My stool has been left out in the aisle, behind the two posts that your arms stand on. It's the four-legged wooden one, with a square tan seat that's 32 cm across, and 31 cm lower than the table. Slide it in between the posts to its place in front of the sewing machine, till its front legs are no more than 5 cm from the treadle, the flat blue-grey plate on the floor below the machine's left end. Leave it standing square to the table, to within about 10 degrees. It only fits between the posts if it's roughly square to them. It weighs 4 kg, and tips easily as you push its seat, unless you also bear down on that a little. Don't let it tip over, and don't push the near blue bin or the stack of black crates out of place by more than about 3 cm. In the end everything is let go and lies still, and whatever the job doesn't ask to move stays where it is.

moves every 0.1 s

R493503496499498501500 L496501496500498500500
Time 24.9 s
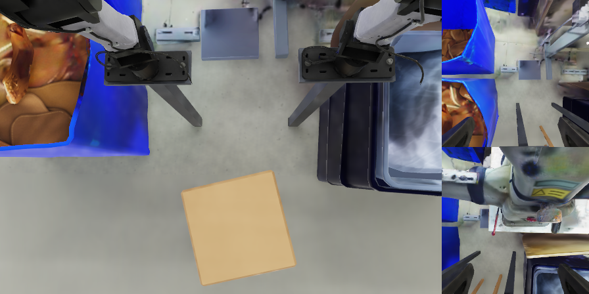C584 R570599382498586551600502500092 L435602383503588547600497500092

R486505492498497501500 L492502492500496500500
R474510485496494502500 L486503485500493500500
R466511478495492502500 L481503479500490500500
R474506479497495502500 L486499480501492501500
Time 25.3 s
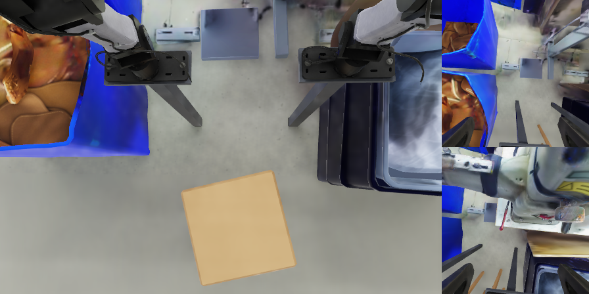C584 R562603380493588547599503510092 L431603380499589546600497507092

R474506475496495503500 L486499479502492501500
R472510473494495503500 L485501477501491501500
R464515469492493503500 L480504473500489500500
R473512472493496503500 L486501479500492500500
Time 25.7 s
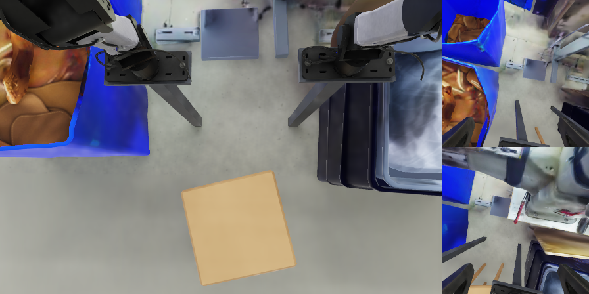C584 R551606375486590542598506520092 L424604374494589546598497519092

R476511471493497503500 L487502478500493500500
R475512470493496503500 L488504476499493500500
R468515466491494503500 L485506472498492500500
R477512471492496502500 L491503477499495500500
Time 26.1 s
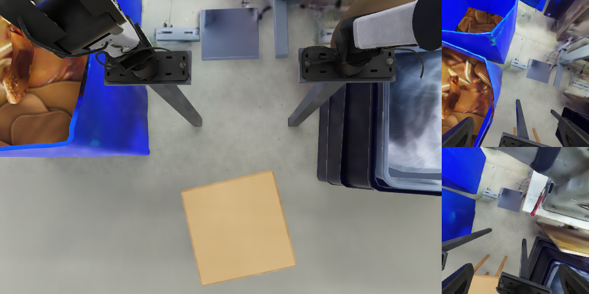C584 R541610368480591536595510528092 L418605368488589545595498530092

R479513471492497502500 L493504477499495499500
R478515468492496503500 L493506474498494498500
R473517464492494503500 L491507471498492498500
R481512471494496503500 L497505477498495498500
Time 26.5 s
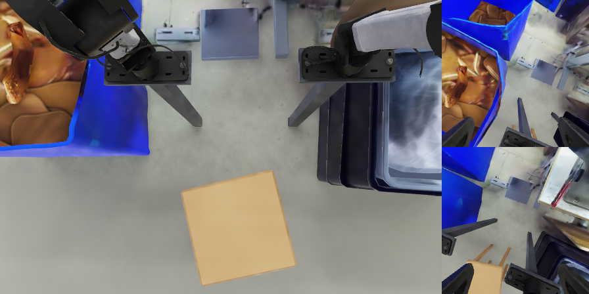C584 R533615360476593527592513536092 L412606362482589542592500540092

R482511472494497503500 L499506477499496497500
R480513471494496504500 L498507476499495497500
R475516465493494504500 L495509471498493496500
R480512473495496505500 L500506478499496497500
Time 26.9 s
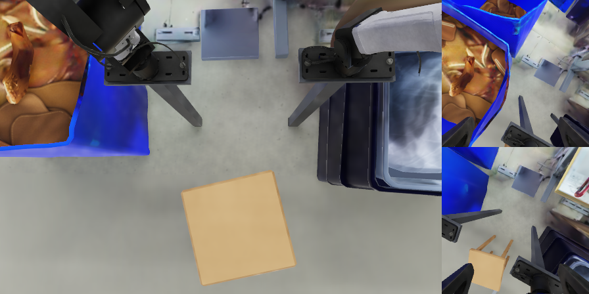C584 R526620351474595518589516543092 L407608354478590538587500550092

R481511473495496506500 L502506479499496497500
R481513471494496506500 L502507478500496496500
R477516464493493506500 L500508473500493496500
R482512471494496506500 L503507479500496496500
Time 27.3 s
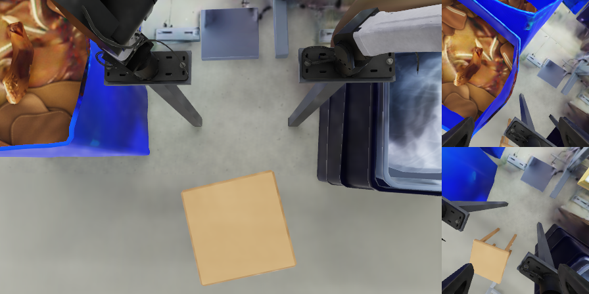C584 R520626342470595511584521550092 L403610347475591534581500559092

R483512471494496506500 L505508480500497496500
R484514469493496506500 L505508479500496496500
R482518462492493506500 L503510474500493496500
R486513470493496506500 L506507481500496497500
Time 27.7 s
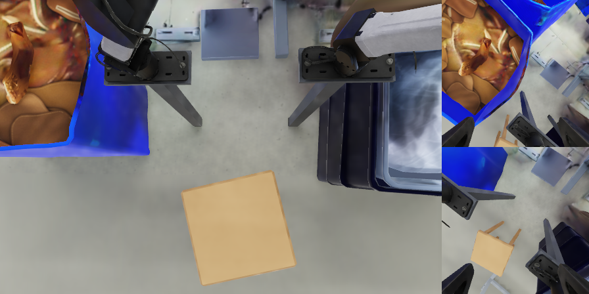C584 R516632332468595502579526556092 L400613340473592530575501567092

R486513471493496506500 L507508482501496497500
R485514469493496506500 L507509481501496496500
R483518462492493506500 L505511475500493496500
R487513470493496505500 L506508483501496497500
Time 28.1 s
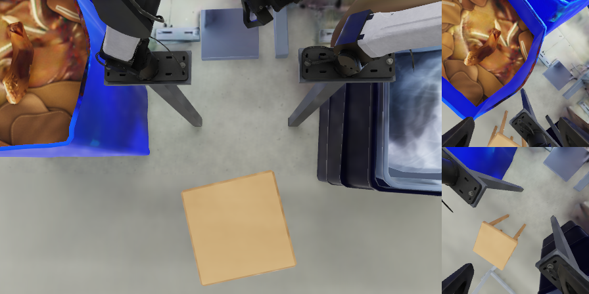C584 R512638322466594494573531561092 L398615332471592525567501574092

R486513471493497506500 L508508484501497497500
R486515470493496507500 L508509482501496497500
R485520463492494506500 L507511478501494497500
R488514471492496506500 L507509485502496497500
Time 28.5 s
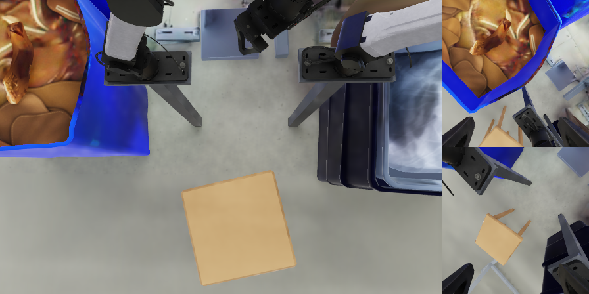C584 R509645313464592486567535565092 L397619324471594520560501580092

R485513471492496506500 L507508485502497498500
R484515470492495507500 L507509484502496498500
R484520463491493506500 L507511480502494498500
R487516471492495505500 L506508487502496499500
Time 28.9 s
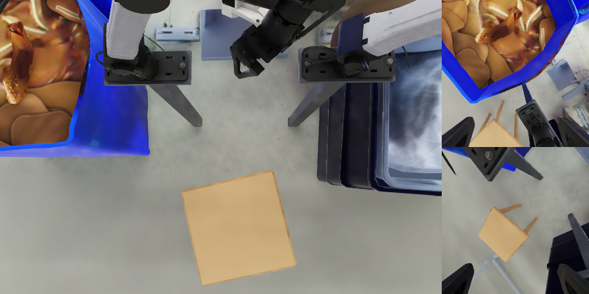C584 R506652304463590478561541568092 L397622316472595516551500586092

R485516472492495505500 L505508487502496500500
R483518470491494506500 L504508485502496500500
R484524464490492505500 L504511480501493500500
R486518471491494504500 L503508487502496501500
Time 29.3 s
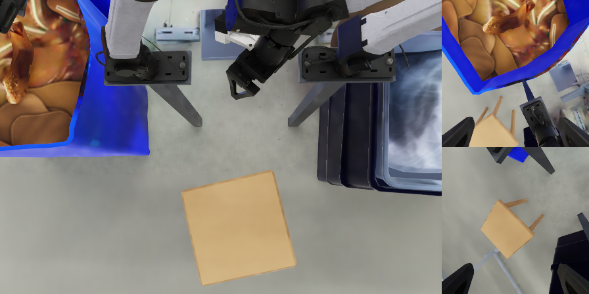C584 R504660296464588470554546570092 L398625309473595513543500590092

R484517471491494506500 L503509487501496501460
R482518470491494507500 L503509484501495501460
R483524465490491506500 L504512480501493500460
R485517471491493505500 L504509486501496500460
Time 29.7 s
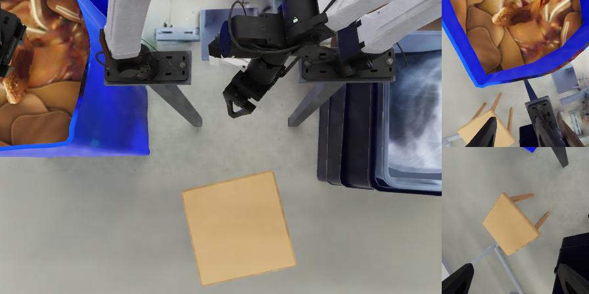C584 R501669288465586463548551572092 L399629302473596509534500594034

R483516471491493507500 L504510486501496500463
R482517469490492508500 L504512484500495500482
R484525466489491507500 L506515479500493499500
R486518472490493506500 L504512485500495499500
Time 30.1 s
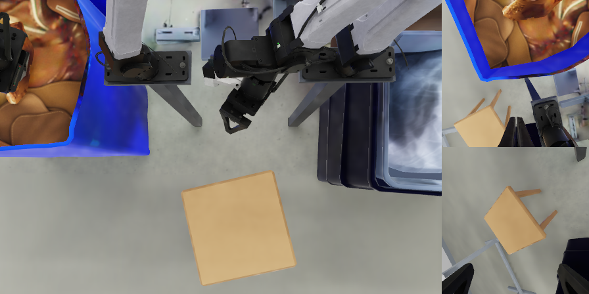C584 R498679280467583455542555572092 L400632295473596506525501597002

R484516472490492508500 L504512484500495499500
R481516470489491509500 L506515482500494498500
R484525467489489508500 L508518478500492497500
R489518472490491507500 L507514483500494497500
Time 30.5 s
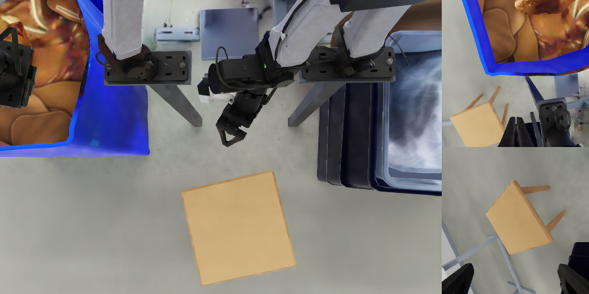C584 R495688274469580448536560571092 L402636289474596503515501599002

R487516472490490509500 L507514483499495497500
R485517471489489510500 L508515482499494497500
R486526470489488509500 L511519479499492497500
R485517473490489509500 L509515484499494497500
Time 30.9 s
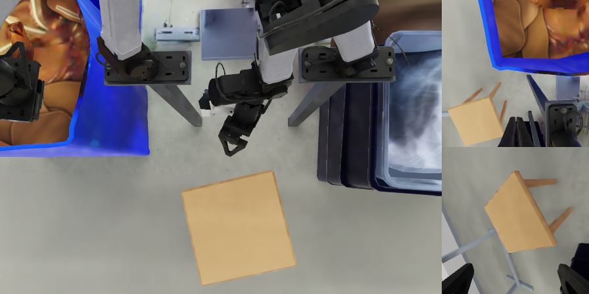C584 R496700269474577441531564570092 L404640283476597500506501600002

R479512472489489512500 L509515483499494497500
R477514470488487513500 L509515482499493497500
R482525470488486511500 L512519479499491496500
R489519475490488509500 L510516485499493497500
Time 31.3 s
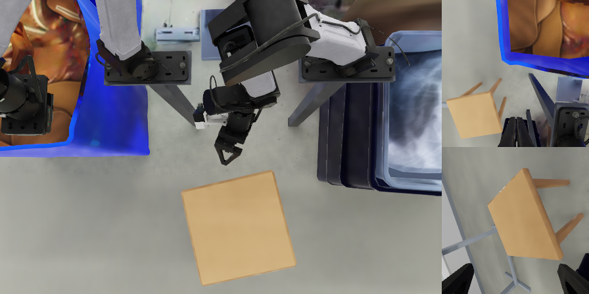C584 R492709263475571434522571567092 L407644277479598497497503600002

R491519476490487509500 L510516485499493497500
R490520475489487510500 L511516484499492497500
R490530474489485509500 L513519480499490496500
R496523479491487507500 L511516485500493496500
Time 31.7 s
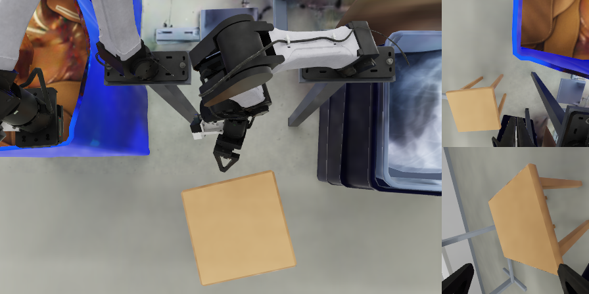C584 R489720258477565427513576564092 L410649271481598493488504599002

R498523480491487507500 L511516485500492496500
R497525479490486508500 L512517485500491497500
R498532478490486507500 L514520484500490496500
R503527482491487505500 L512517487500491496500
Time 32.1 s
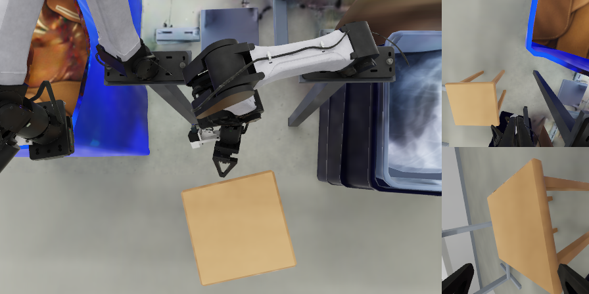C584 R487730254481559422503580560092 L413654266485598491480506598002

R505521484492488504500 L510515489500492497500
R503517485492489504500 L509513490500492497500
R503516486493489504500 L510513492500493497500
R506515488493490503500 L509512494500494497500
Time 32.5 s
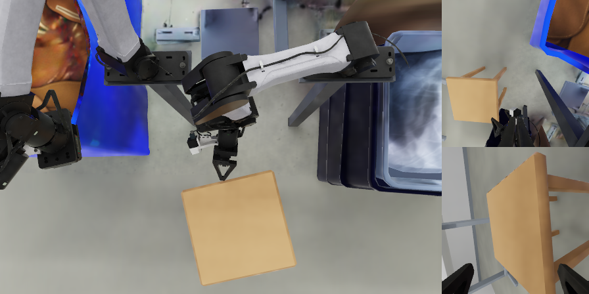C584 R485737251484555418497583556092 L414657262488599489474508596002

R509513490494491502500 L508510496501494498500
R509512491495492501500 L508509497501495498500
R509510492496493501500 L507509498501495498500
R508508492496493501500 L507509500502496498500
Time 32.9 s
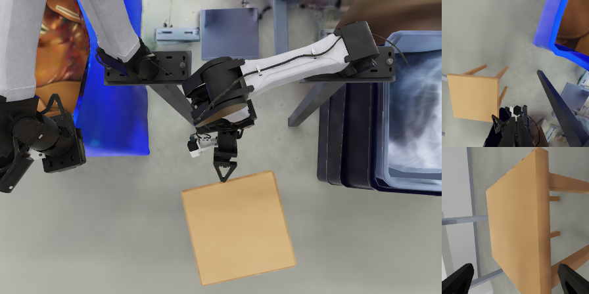C584 R485740250486552416493584554092 L415658260489599487471509595002

R508509492496493501500 L507508500502496498500
R509510493496493500500 L507508500502496498500
R510509494496493499500 L506508501502496498500
R512506495497494499500 L506507502502497498500
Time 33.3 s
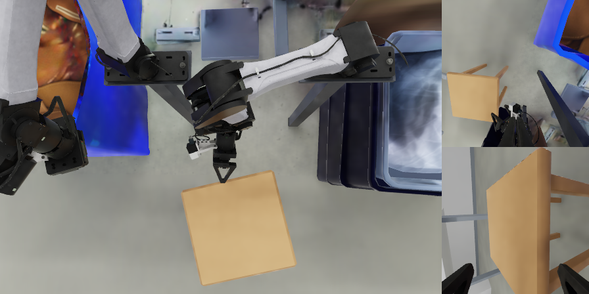C584 R485742249487551415490585552092 L416659259489599487469509595002

R512504496497495498500 L505506503502498498500
R512504496498495498500 L505505504502498498500
R512504497498496498500 L505505504503498498500
R512504497498496498500 L505505504503498498500
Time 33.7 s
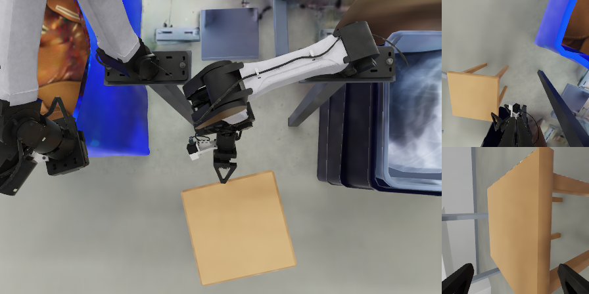C584 R485742248489550414489585551092 L416660259490599487468509594002

R510504497498496498500 L504504504503499498500
R506502498499497498500 L503503504
R502500498 L502501503
L502501503
